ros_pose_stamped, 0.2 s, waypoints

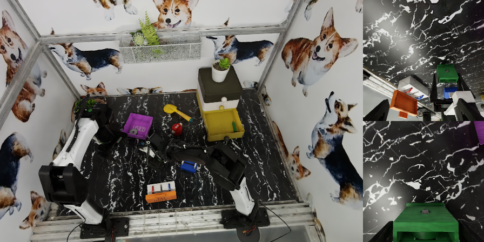R 289 91 38, 23 41 -88, 87 -49 0, 77. L 279 231 166, -13 -24 -96, 87 -49 1, 86. Camera -110 -26 954, 56 -3 -83, -6 -100 -1
right_pose: {position: {x: 0.2895, y: 0.0910, z: 0.0377}, orientation: {x: -0.836, y: -0.492, z: -0.208, w: 0.124}}
right_gripper: {position: 0.0769}
left_pose: {position: {x: 0.2790, y: 0.2313, z: 0.1664}, orientation: {x: 0.857, y: 0.497, z: -0.117, w: 0.072}}
left_gripper: {position: 0.0863}

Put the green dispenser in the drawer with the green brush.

right_pose: {position: {x: 0.2917, y: 0.0957, z: 0.0428}, orientation: {x: -0.833, y: -0.490, z: -0.221, w: 0.129}}
right_gripper: {position: 0.0778}
left_pose: {position: {x: 0.2790, y: 0.2312, z: 0.1664}, orientation: {x: 0.857, y: 0.497, z: -0.118, w: 0.072}}
left_gripper: {position: 0.0870}
